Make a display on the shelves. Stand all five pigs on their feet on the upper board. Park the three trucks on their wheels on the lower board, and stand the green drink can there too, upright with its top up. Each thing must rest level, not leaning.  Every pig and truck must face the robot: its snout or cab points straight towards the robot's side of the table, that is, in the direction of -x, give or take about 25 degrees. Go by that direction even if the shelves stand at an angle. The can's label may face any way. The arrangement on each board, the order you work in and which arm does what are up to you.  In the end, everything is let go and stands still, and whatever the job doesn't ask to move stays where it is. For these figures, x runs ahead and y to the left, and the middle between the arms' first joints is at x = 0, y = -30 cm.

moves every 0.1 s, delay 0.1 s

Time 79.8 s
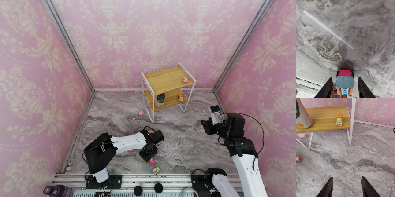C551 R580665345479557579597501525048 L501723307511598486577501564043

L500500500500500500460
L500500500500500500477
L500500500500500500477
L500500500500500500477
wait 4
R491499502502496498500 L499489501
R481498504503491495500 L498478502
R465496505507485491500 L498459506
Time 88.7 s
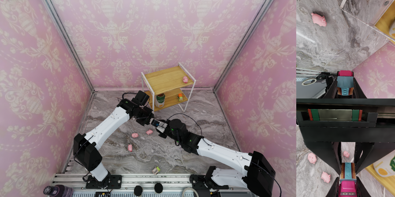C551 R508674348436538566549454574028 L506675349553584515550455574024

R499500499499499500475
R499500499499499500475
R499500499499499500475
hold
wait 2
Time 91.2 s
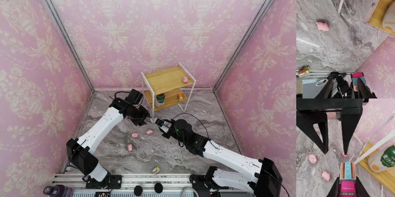C551 R512669346436536568553457573027 L499671347553583516561450561040

R535510552492534516490 L489526501526534504500
R534506555494535520490 L491523504528534503500
R536498555498535523490 L493522506529534502500
R537491555502535525490 L495522507529535502500
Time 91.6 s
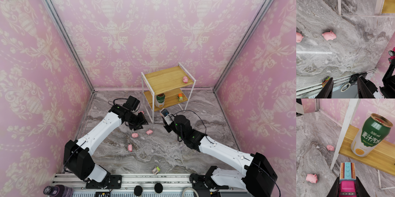C551 R524676361458539582580473554027 L493683343553584513580446524040

R539487553505534527490 L496522508530535502500
R539485551507534527490 L497522509530535503500
R537485543508530525490 L498522510530534503500
R533485536509526522490 L499521512530534502500
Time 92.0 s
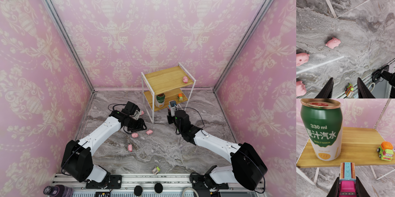C551 R536679376481534592597491523027 L491694343554583513584448484040

R526484526509520518490 L500522513530534502500
R520485520508516514490 L501522514530534503500
R512484513507510510490 L503524514530534503500
R507485509506507507490 L504527515529534504500
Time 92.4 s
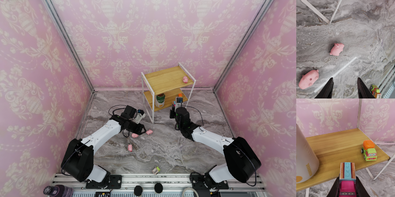C551 R543680383494530595600503505027 L490701344556582515576458450040

R505487506505504504490 L503529514528533505500
R504488505504503503490 L502528513528533505500
R503489505504503502490 L502523511525529504500
R503489505504503502490 L501519510523526503500
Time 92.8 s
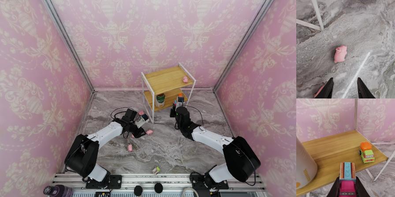C551 R545679384496528596600507502027 L490711346557580516553480417040

R503489505504502502490 L501514509518520501500
R502490504504502502490 L501511508514515501500
R502490504504502501490 L501507506509509500500
R502490504504502501490 L501504504505505499500
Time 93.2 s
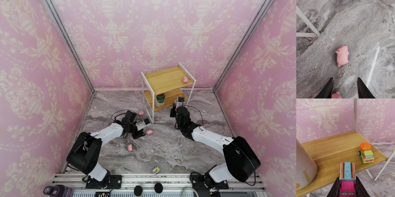C551 R545678384496528596600508501027 L489715348558579518535495407040

R502491504503502501490 L501504502502502499500
R502491504503502501490 L500504502
R502491504503502501490 L500504501
R502491504503502501490 L500505501
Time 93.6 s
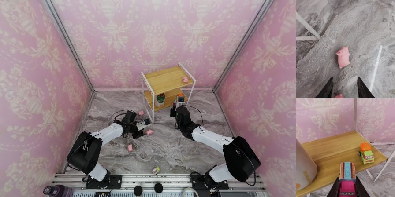C551 R545678384496527596600508501027 L490715349559579519533499405040

R502492504503502501490 L500505501
R502492503503502501490 L500505501
R502495503 L500505501
R502497502 L500505500
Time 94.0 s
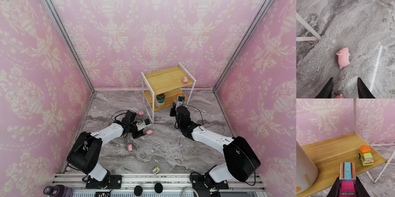C551 R545677385497526597600509501027 L490715349559579519532499405040

R502497502 L499504500
R502497502 L499503500
R502497502 L499503500
R501497502 L499503500
R501497502 L499503500
R501497502 L500503500
R501497501 L500503500
R501497501 L500503500
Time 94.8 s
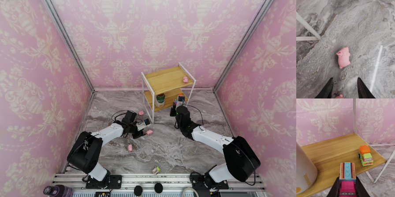C551 R545677385497526597600509500027 L490716349559579519532499405040

R501498501 L500502500
R501498501 L500502500
R501498501 L499502500
hold
R501498501
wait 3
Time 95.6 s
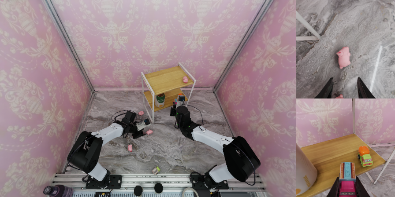C551 R545676385498525597600509500027 L490716349559578519533498405040

hold
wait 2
R499503510500498497490 L507508503502500501505
R499505521499496495490 L513517506503500503505
R497506528499494494490 L517524508503500503500
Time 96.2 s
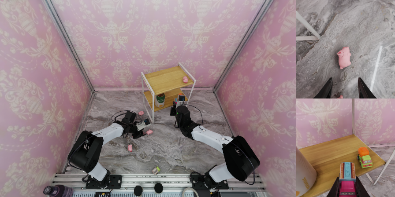C551 R546676387499525597600508499027 L490717349559578519532498405043

R494506526499492493490 L518523509503499503500
R491504518500491494490 L513515510503498502500
R491504514500492496490 L509508511504497501500
R491504512500493497490 L507503510504497501500
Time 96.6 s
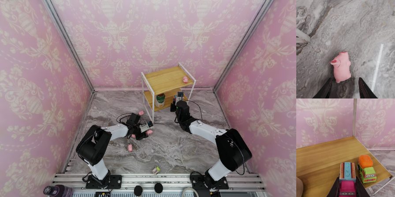C551 R547678395498526597600503502027 L494725350558579518530499405045

R492504512500494498490 L507501508503497501500
R493504510500494498490 L506501506502498501500
R493503508500495498490 L505501505
R493502505500495498490 L504500505
